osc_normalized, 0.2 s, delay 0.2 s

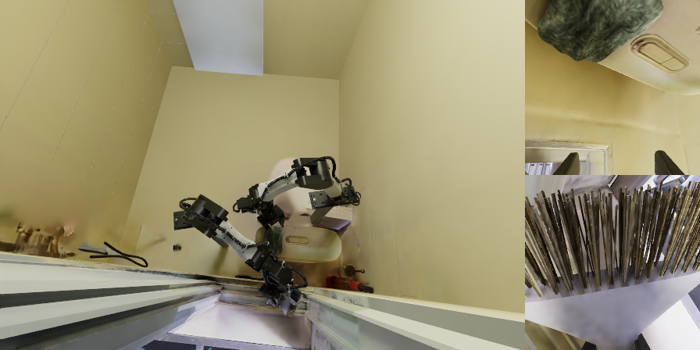R 383 -15 83, 77 13 -63, 52 -69 50, 21. L 103 28 33, 56 26 -78, -44 90 -2, 50. Camera 296 -63 1189, -36 5 -93, 15 99 0

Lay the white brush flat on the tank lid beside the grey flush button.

[0.012, -0.003, 0.004, 0.000, -0.021, -0.021, 1.00, 0.000, 0.000, 0.000, 0.000, 0.000, 0.000, -0.05]
